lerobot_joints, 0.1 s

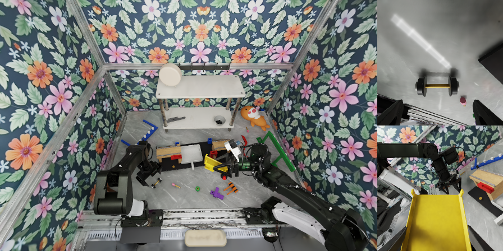R joints 31 52 29 9 -55 25, 172 -49 257, 7 99 -16, 79 -15 -60, 68. L joints 0 83 46 -62 13 -48, 185 270 60, -16 -21 -97, 75 -66 2, 86. Camera -125 84 908, 63 -1 -78, -2 -100 0
{"right_j1.pos": 30.7, "right_j2.pos": 52.4, "right_j3.pos": 29.4, "right_j4.pos": 9.3, "right_j5.pos": -54.6, "right_j6.pos": 25.5, "right_grip.pos": 72, "left_j1.pos": -0.1, "left_j2.pos": 82.6, "left_j3.pos": 46.1, "left_j4.pos": -61.9, "left_j5.pos": 13.0, "left_j6.pos": -47.6, "left_grip.pos": 91}

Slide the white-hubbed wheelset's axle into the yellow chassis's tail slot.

{"right_j1.pos": 32.7, "right_j2.pos": 55.0, "right_j3.pos": 26.8, "right_j4.pos": 22.4, "right_j5.pos": -54.9, "right_j6.pos": 29.6, "right_grip.pos": 54, "left_j1.pos": -0.1, "left_j2.pos": 82.6, "left_j3.pos": 46.1, "left_j4.pos": -61.9, "left_j5.pos": 13.0, "left_j6.pos": -47.6, "left_grip.pos": 92}
